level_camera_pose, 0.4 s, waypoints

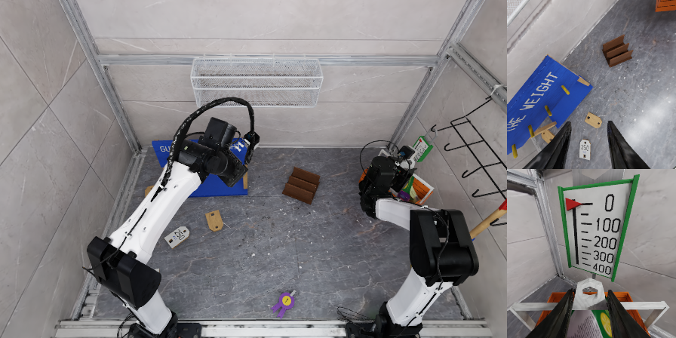R 506 665 573, 85 4 52, 52 -1 -85, 43. L -47 599 503, 28 79 54, 68 23 -69, 46. Camera 891, 1 77 64, 100 -1 0
R626666393585504552552499415043 L488650376528579554568523431046

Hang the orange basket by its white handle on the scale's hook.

R627665393585503552552499415000 L488650376528579554568523431045
